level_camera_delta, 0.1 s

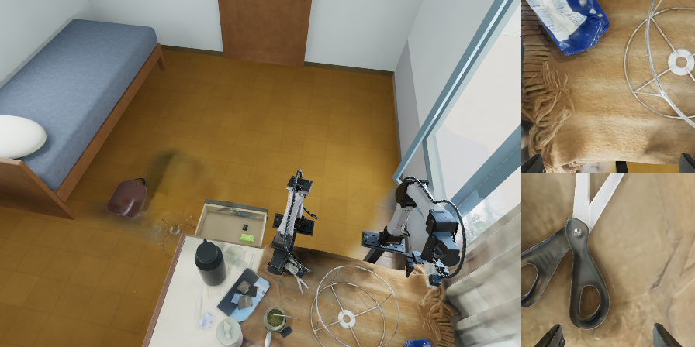R 110 1450 516, 13 99 -9, -66 2 -75, 63. L 605 1196 390, -10 88 -46, -97 1 23, 93. Camera 1500, 0 81 59, 100 0 0

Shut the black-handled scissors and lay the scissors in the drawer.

R502500500500500500499 L500500500
